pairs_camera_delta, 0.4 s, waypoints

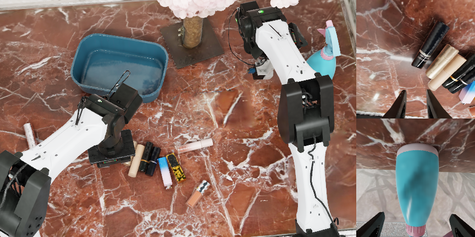R 322 -148 1192, 81 13 58, -14 -90 40, 87. L -153 101 1145, -2 45 89, 97 -20 12, 31. Camera 1149, 0 -40 -92

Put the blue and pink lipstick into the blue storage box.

R: grip=+1 | L: position x=+105 y=+29 z=-18 rotation rx=+2.5 ry=+0.6 rz=-0.4 grip=-1
